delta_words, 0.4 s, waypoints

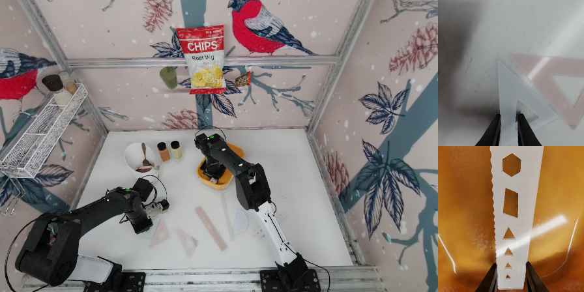R -30 869 543, 1 100 -1, 89 -2 -46, 31. L -304 875 323, 1 100 -1, 56 -1 -83, 18. Camera 892, -1 76 65, 100 1 0

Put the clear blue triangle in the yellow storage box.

R up 8 away 5 tipaway 1 cw 1 tipleft 1 open 11 L right 50 up 72 away 47 tipaway 6 cw 1 tipright 3 close 18
